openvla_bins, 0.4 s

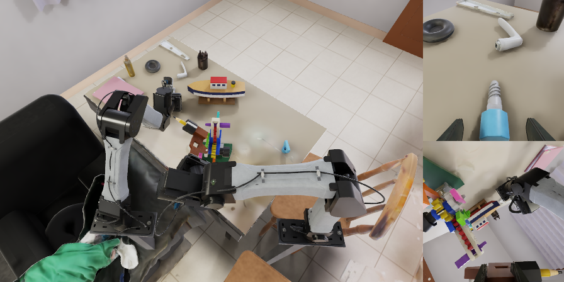R -54 51 707, -20 -41 89, -81 -43 -38, 23. L -177 -202 1105, 5 -56 83, 100 6 -2, 59. Camera 857, -1 -53 -85

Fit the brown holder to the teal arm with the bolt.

128 128 128 128 128 128 0 128 128 128 129 128 128 165
